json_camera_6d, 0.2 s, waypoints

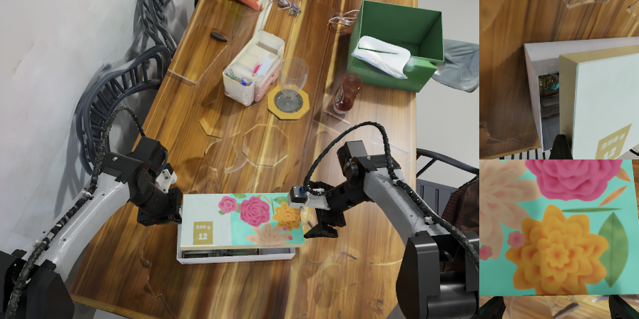R 163 144 824, -59 49 64, -4 -81 58, 93. L -148 146 800, 38 53 76, 92 -26 -29, 0. Camera 897, -1 -44 -90
{"right": {"position": [0.163, 0.144, 0.824], "rotation": [-0.809, -0.314, -0.497, -0.043, -0.812, 0.582], "gripper": 0.093}, "left": {"position": [-0.148, 0.146, 0.800], "rotation": [-0.042, -0.807, 0.589, 0.923, -0.258, -0.286], "gripper": 0.000}}

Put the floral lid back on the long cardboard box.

{"right": {"position": [0.132, 0.148, 0.798], "rotation": [-0.685, -0.328, -0.651, -0.078, -0.855, 0.513], "gripper": 0.093}, "left": {"position": [-0.113, 0.148, 0.782], "rotation": [0.012, -0.856, 0.516, 0.855, -0.259, -0.449], "gripper": 0.000}}
